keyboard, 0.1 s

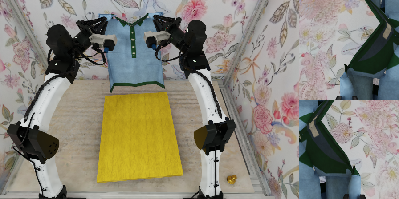R 26 326 671, -68 -28 68, 14 -96 -25, 10. L -169 327 655, 61 -29 73, 14 95 27, 10. Camera 877, 0 77 64, 100 0 0

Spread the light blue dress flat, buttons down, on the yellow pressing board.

R> a1 f3 w3 x4 L> f3 w4 x3
